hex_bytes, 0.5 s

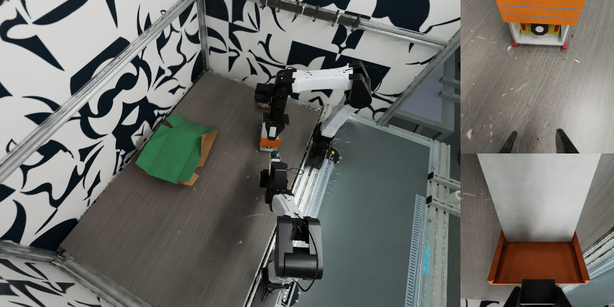R 180 805 555, -4 93 -36, 99 0 -11, 29. L 171 882 420, 3 69 73, 100 1 -5, 35. Camera 944, 0 87 50, 100 0 0

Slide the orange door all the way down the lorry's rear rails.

83C7FF89A800800800D568008008008008008009D3
